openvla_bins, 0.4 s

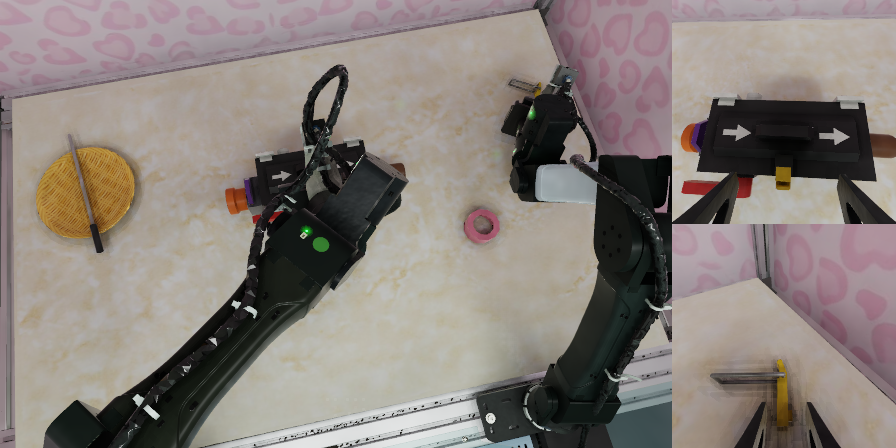R 394 -238 840, 36 -70 62, 92 36 -12, 28. L -23 -58 638, -15 -44 88, 98 -20 6, 70. Camera 767, 0 -28 -96

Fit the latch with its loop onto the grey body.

132 122 136 129 127 128 71 128 128 128 128 128 128 189
